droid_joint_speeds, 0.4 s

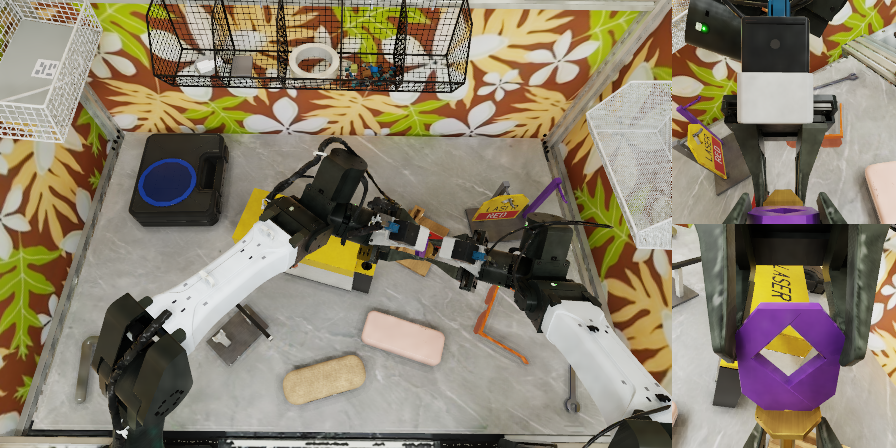R joints -3 84 48 -6 -62 -61, 347 -174 187, 39 86 -31, 89 -28 36, 30. L joints -39 120 103 -19 55 53, 331 -144 243, -16 -93 -34, -89 28 -35, 38. Camera 66 -2 834, 46 -1 -89, 1 -100 1

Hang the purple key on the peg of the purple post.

[0.00, 0.00, 0.00, 0.00, -0.01, 0.00, 1.00, 0.00, 0.00, 0.00, 0.00, 0.00, 0.00, 1.00]
